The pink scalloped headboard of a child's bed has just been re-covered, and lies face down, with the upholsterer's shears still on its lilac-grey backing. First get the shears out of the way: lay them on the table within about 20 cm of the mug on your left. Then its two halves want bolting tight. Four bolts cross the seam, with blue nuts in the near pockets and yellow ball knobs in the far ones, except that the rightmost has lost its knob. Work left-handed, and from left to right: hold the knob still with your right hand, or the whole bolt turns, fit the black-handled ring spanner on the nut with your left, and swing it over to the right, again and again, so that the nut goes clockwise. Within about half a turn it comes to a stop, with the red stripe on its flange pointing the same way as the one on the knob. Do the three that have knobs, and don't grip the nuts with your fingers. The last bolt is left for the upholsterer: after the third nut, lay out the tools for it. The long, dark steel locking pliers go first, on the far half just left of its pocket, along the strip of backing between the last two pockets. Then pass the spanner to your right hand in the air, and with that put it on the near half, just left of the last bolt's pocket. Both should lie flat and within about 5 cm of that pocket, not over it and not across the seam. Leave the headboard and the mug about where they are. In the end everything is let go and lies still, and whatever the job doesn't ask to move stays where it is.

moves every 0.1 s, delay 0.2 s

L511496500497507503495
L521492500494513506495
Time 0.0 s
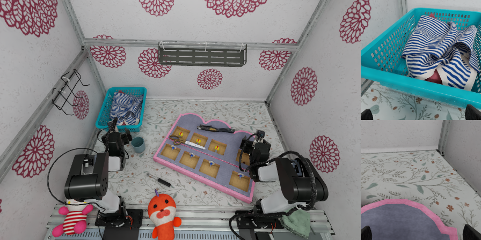C551 R607692380530526592596493471092 L419688388468529590594499534092

L530485500492519509492
L536479501492523511494
L537479502491524512492
L538483501489524512495
L538486499488525512492
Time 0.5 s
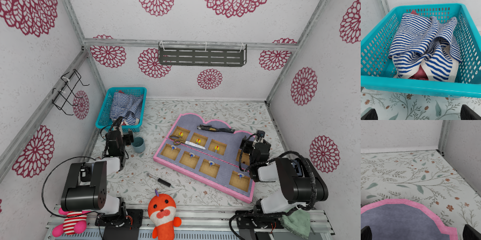C551 R607692380530526592596493471092 L428684387483535592598510515080

L538487498488525512494
L537487497488525512493
L538488496488525512495
L538488496488525512493
L538489494488525512495
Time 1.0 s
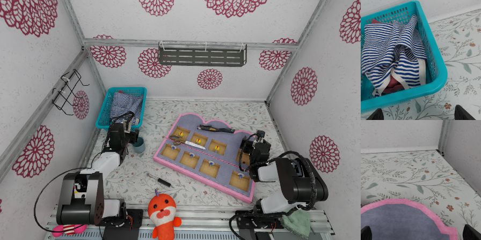C551 R607692380530526592596493471092 L442679388504547588596524483069

L537491494489525511495
L537494493488525511500
L536499493487525511495
L536503493486525512500
L535505492487525512500
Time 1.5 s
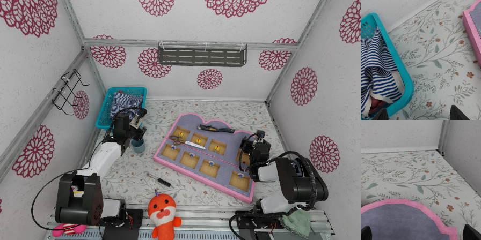C551 R607692380530526592596493471092 L456674388522559578582533452060

L535505491487525511500
L535506490487525511500
L535506490487524511500
L534508490487524511500
L533509489487524511500
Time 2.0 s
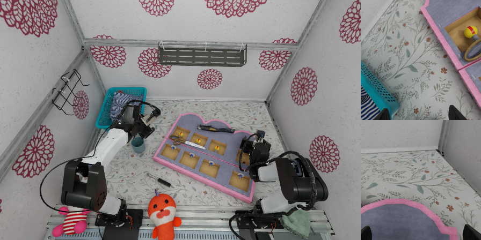C551 R607692380530526592596493471092 L470675387533573560558535426059

L532511489486524511500
L532512488486525511500
L532513487486525511500
L531513486486525511500
L530513485485524511500
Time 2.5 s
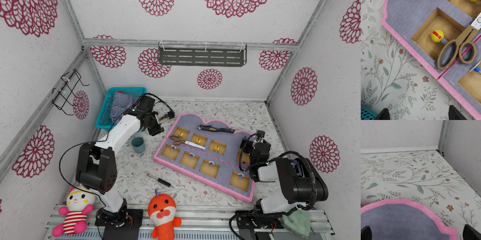C551 R607692380530526592596493471092 L483678387536585540528531409059

L529513484485524511500
L528513483485524511500
L526514481484523511500
L516511482487517509500
L512510481487515509500
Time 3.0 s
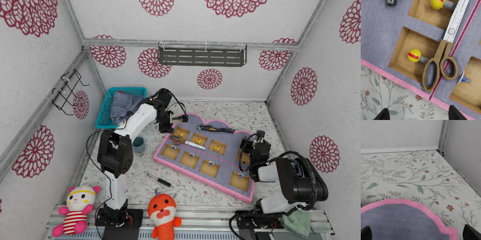C551 R607692380530526592596493471092 L498681387533593519496521402059

L509509480487514509500
L509508484488513508500
L504509483489510508500
L502509482489509508500
L501506484490508507500
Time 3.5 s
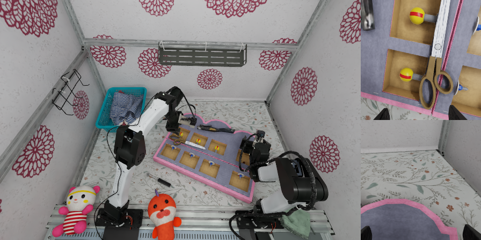C551 R607692380530526592596493471092 L505684386528596506478513403059

L502506486491507506500
L501507486491507506500
L501508485491507507500
L501507486491507507500
L498507485491505506500
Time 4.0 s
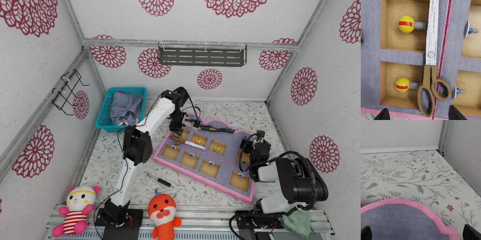C551 R607692380530526592596493471092 L509685386524597500469508405059

L495506484492503505500
L492505484492501505500
L493503486493501504500
L493503488494501503500
L494504489494501503500
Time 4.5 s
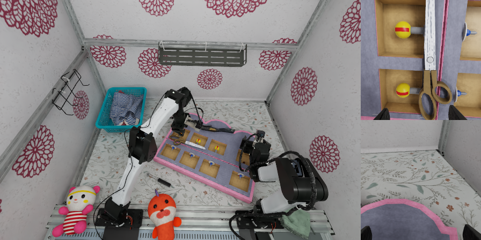C551 R607692380529526592596493471092 L510685385522598497465505407059

L495504491495500503500
L496504493496500502500
L498502496
hold
hold
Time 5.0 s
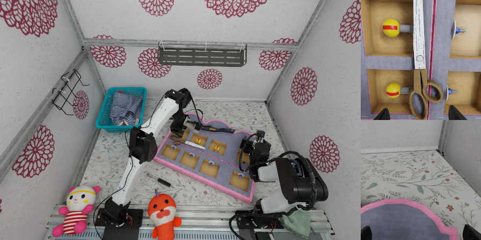C551 R607692380529526592596493471092 L509686382519598493464500407059

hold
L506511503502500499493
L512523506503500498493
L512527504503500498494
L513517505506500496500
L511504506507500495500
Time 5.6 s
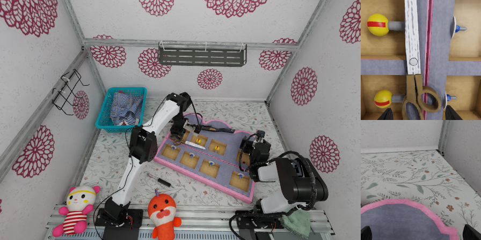C551 R607692380529526592596493471092 L508696381515598487464494407051

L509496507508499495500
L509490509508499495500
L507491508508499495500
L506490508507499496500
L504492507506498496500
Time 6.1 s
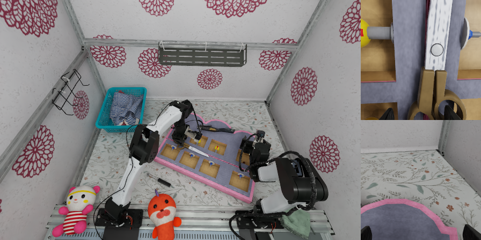C551 R607692380529526592596493471092 L510704379516598487462494408050

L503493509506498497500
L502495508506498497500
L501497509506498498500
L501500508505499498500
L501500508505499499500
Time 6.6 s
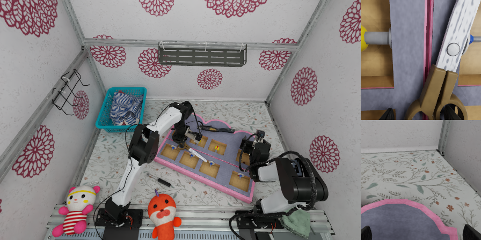C551 R607692380529526592596493471092 L511705378517598487462494408050

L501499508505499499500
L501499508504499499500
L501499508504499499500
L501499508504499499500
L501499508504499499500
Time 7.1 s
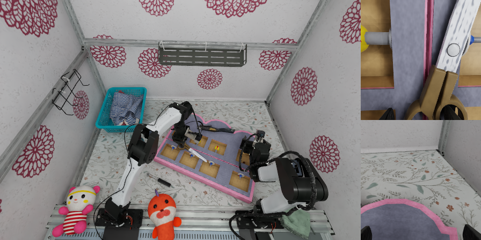C551 R607692380529526592596493471092 L511705378518598488462495407050

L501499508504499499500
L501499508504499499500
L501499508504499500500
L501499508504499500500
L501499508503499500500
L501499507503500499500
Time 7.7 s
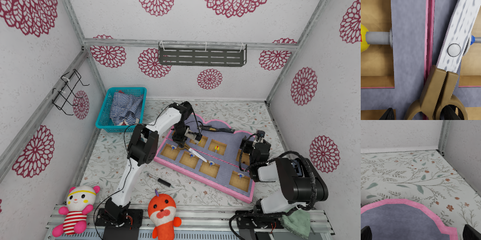C551 R607692380529526592596493471092 L511705378518598488463496407050

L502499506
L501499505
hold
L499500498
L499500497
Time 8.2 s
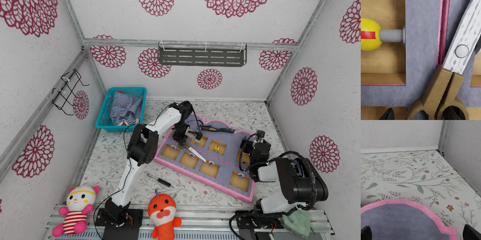C551 R607692380529526592596493471092 L511705381518598493464500407050

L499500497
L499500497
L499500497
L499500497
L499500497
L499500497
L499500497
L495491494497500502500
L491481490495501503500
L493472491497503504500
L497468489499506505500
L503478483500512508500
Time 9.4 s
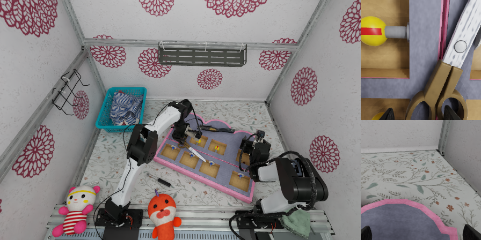C551 R607692380529526592596493471092 L510700382519598494463502407050

L507489476500516511500
L510498472499518512500
L510504472498517512500
L506504477499514511500
L501504483498509509500
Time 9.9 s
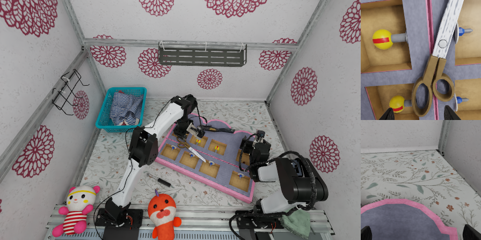C551 R607692380529526592596493471092 L514692379511599499447505415050

L499502486498507508505
L501501487498507507505
L504502484498508507500
L505503482498508507500
L505503482498508507500
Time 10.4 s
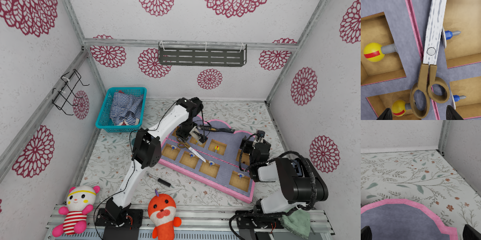C551 R607692380529526592596493471092 L515691377505600501439504421054

L502503485498505505500
L500503488497503504500
L498503490497501504500
L498503490497501503500
L498503490496501503500
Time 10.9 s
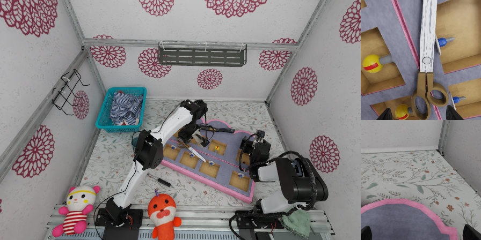C551 R607692380529526592596493471092 L517692375502600502433503425054

L498503490496501503500
L498503490496500503500
L500503492497500502500
L500502496
L501502498
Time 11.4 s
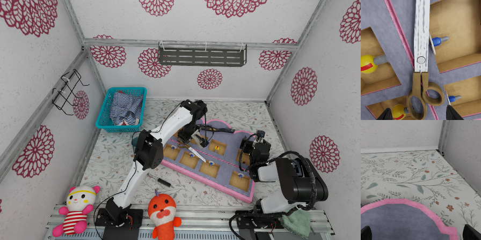C551 R607692380529526592596493471092 L516692373500600500433500426054

hold
hold
L501498501
hold
hold
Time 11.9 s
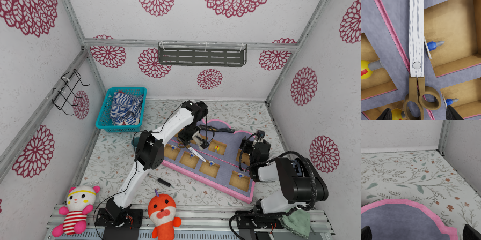C551 R607692380529526592596493471092 L517692372499600499433499426054

hold
hold
L502510502501503499495
L503518504502506498495
L504518504503506498500
L505512505504505496500
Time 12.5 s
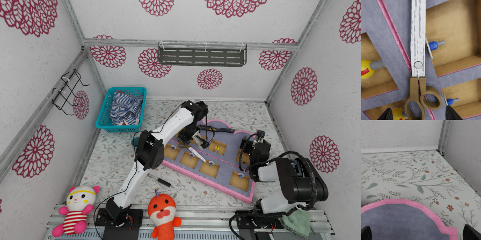C551 R607692380529526592596493471092 L516694372499600499432498426051

L506504506505503495500
L504501504505503496500
L505494504505502496500
L505491504505502496500
L504491504505502496500
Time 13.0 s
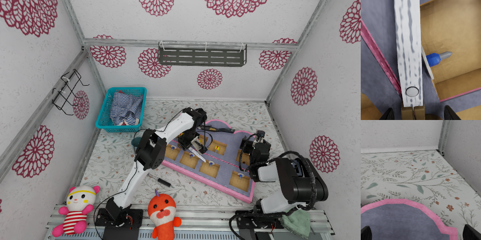C551 R607692380529526592596493471092 L516705372497600496431495428050

L503494502504502497500
L502497501503502497500
L502499501503502497500
L502500501503502497500
L502500501502502498500
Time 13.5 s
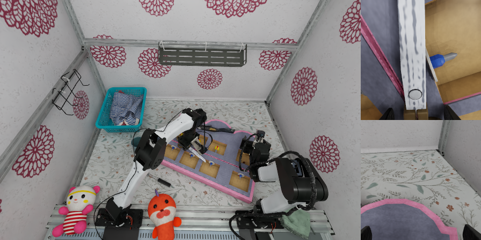C551 R607692380529526592596493471092 L516705372498600498431497428050

L502499501502502498500
L502499501502502498500
L502499501502502498500
L502499500502502498500
L502499501
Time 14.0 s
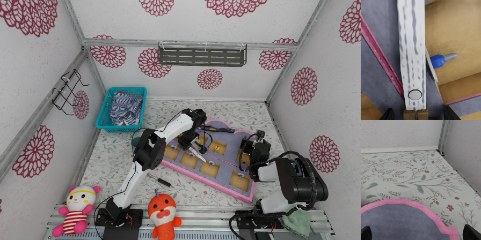C551 R607692380529526592596493471092 L516705372499600499431498428050

L502499501
L502499500
hold
hold
hold
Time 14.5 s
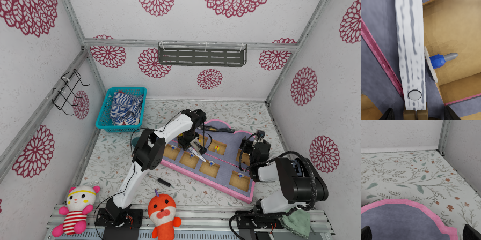C551 R607692380529526592596493471092 L516705372500600500430500429050

hold
L500499500500500500492
L500499500500500500492
L500499500499500500484
L500499500499500500484
L500499500500500500484
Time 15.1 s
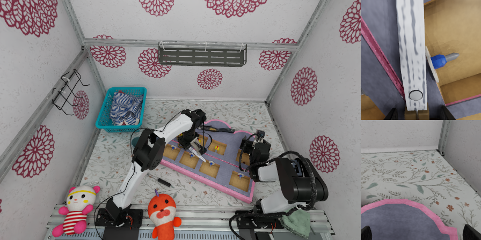C551 R607692380529526592596493471092 L516705372500600500429500429037

L500499500500500501484
L500499500500500501485
L499499500500500501486
L499499501500500501492
L499499501500500501492
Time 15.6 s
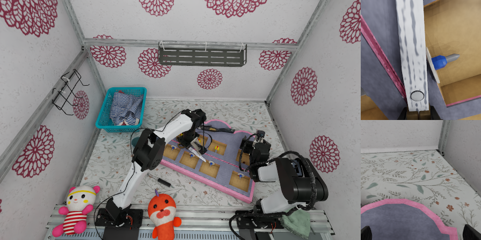C551 R607692380529526592596493471092 L517705372501600500429501429021

L499500501500500501492
L499502500
L498504499
L498503500
L499502500
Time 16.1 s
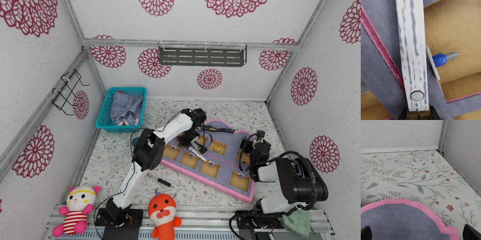C551 R607692380529526592596493471092 L517704373501600500429501429021

hold
hold
L495487495497499502490
L491472490495499504490
L488456494498498501490
L485448497502496498490
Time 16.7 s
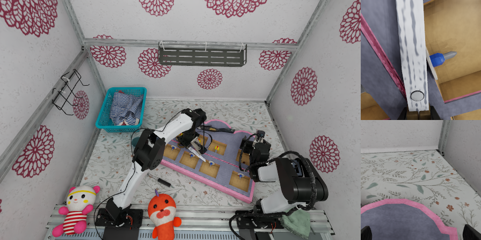C551 R607692380529526592596493471092 L516702372499600499429499429021

L470462493502494498490
L459468491502491498490
L452472490503490497490
L469476498506493496490
L472483499506493495490
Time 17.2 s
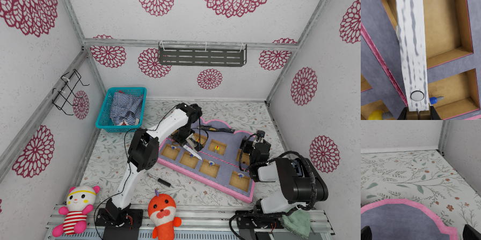C551 R607692380529526592596493471092 L507694369497600496433495426021

L471488498506493496490
L462490494505491496490
L471486499506493496490
L471485500507493495490
L470487498507494496490
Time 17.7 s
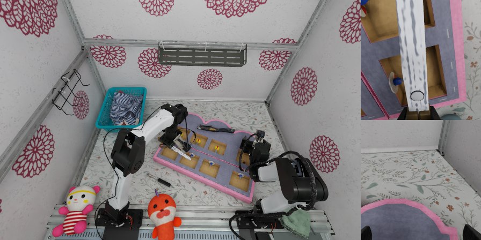C551 R607692380529526592596493471092 L490692365497600496442494419021

L461490493505493497490
L470489497505494497490
L470489497506495497490
L468491495505495497490
L459492491504494498490
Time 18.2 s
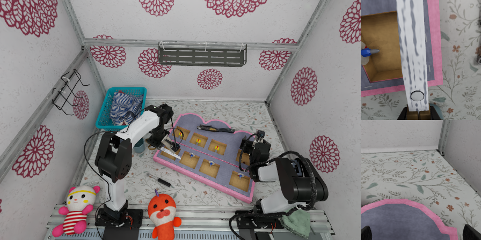C551 R607692380529526592596493471092 L478691363498600498449497414021

L468491494504495498490
L469491494505496498490
L467493492504496498490
L459495489504494498490
L467493492504495498490
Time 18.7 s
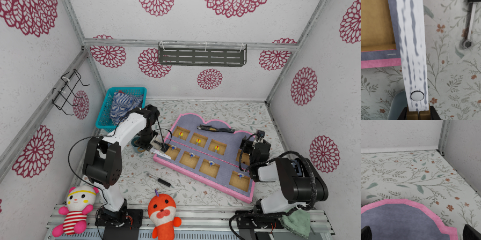C551 R607692380529526592596493471092 L463691360499600497456497410021

L469493492504496499490
L468494492504496499490
L460496488503495499490
L468496491503496499490
L469495493504496500490
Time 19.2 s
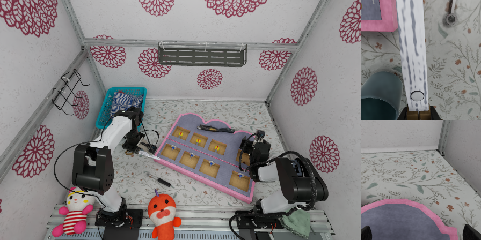C551 R607692380529526592596493471092 L448690356500600497465497406021

L467496494505496500490
L459497492505494500490
L467496494505495500490
L470502497506496501490
L470510499507495501490
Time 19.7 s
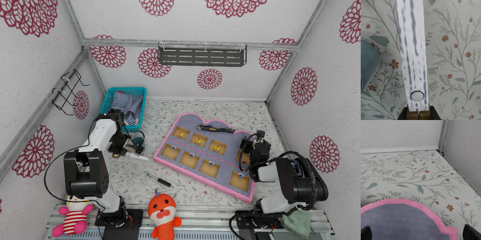C551 R607692380529526592596493471092 L432690353500600498475498403021

L466514500508494501490
L473523501507494501490
L485529503506497501490
L494529503505498501490
L497528503503499500490
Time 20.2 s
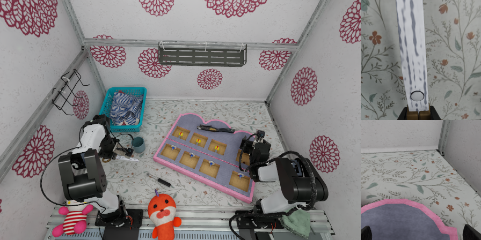C551 R607692380529526592596493471092 L422698351500600501483501401021

L498525503
L498523501502499500490
L499520500
L499516500501499500490
L499513501
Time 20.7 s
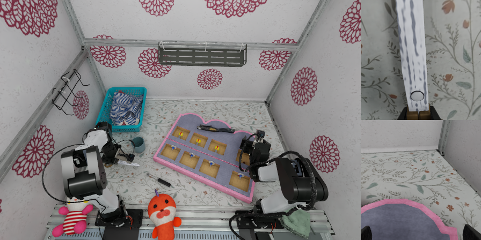C551 R607692380529526592596493471092 L422707350500600500483500402021

L499512500
L499511499
L500511498
L500511499500499499490
L500510499
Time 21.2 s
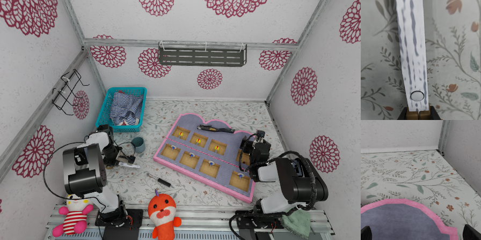C551 R607692380529526592596493471092 L422712350500600500483500402021

L499507499
L500504498
L500503498
L500503498
L500502498
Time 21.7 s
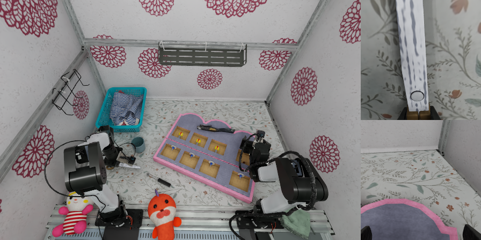C551 R607692380529526592596493471092 L422714350500600499483499402021

L500502498
L500501498
hold
hold
hold
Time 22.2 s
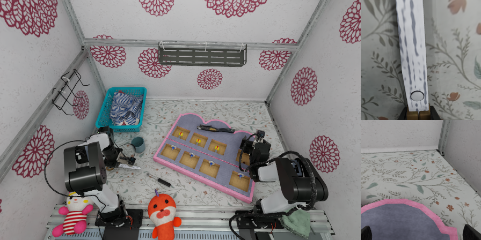C551 R607692380529526592596493471092 L422714349500600499483499401021

hold
hold
L500499500501500500525
L500499500501500500525
L500499501501500501517
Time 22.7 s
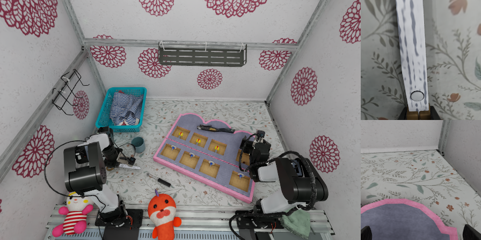C551 R607692380529526592596493471092 L422715349501600499484500401028

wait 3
L501500496498500500500
L502500492497500499500
L503486489495500499500
L504473486493500498500
L504454487494499499500
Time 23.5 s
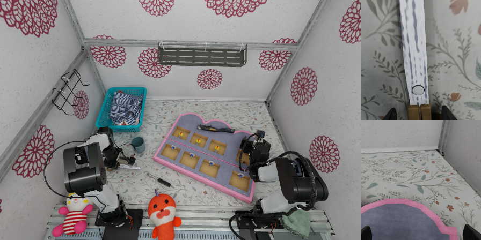C551 R607692380529526592596493471092 L422714349501600499484500401045

L503441491495498501500
L513443489498497505500
L523449486499497508500
L535469481499498510500
L537483482500498511500
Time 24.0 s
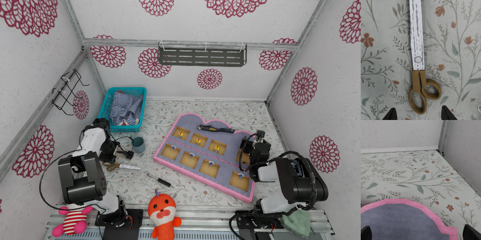C551 R607692380529526592596493471092 L426694348498600502483502401045

L532494485501497511500
L530501483500497510500
L530501483500497511500
L531501483501498511500
L533500483501499511500
